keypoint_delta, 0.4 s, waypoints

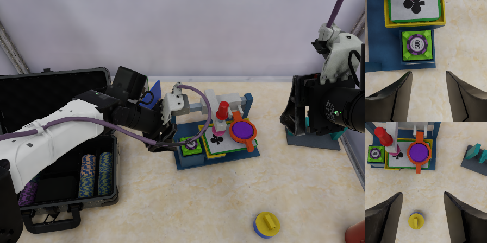R 234 382 315, -19 60 77, 97 0 24, 54. L -16 567 374, 79 60 12, 16 -2 -99, 46. Camera 719, 1 79 61, 100 -2 0

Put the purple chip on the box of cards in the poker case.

R557513456475507471457505497 L549526525501502519495498509
